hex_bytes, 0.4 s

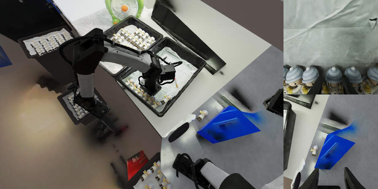R 424 401 154, 24 89 40, 85 1 -53, 43. L 43 672 334, -2 100 0, 71 1 -70, 34. Camera 715, 0 90 43, 100 0 0

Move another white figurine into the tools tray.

8008008008008008008D580080280B800800800A24
